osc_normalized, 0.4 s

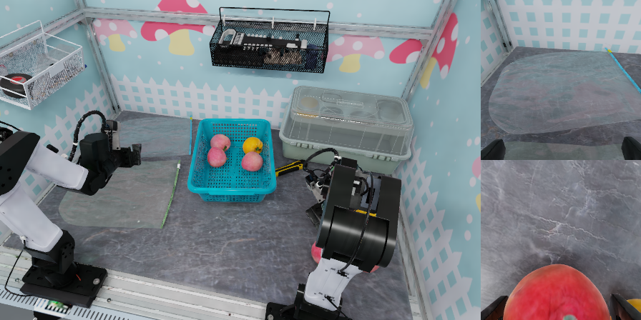R 312 -352 34, 41 -4 -91, 56 -78 29, 83. L 395 317 119, 94 15 -31, 15 -99 -1, 94. Camera -242 -194 744, 71 14 -69, 19 -98 0

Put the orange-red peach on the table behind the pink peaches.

[-0.002, -0.001, -0.002, -0.011, -0.003, 0.002, -0.80, 0.000, 0.000, 0.000, 0.000, 0.000, 0.000, -1.00]
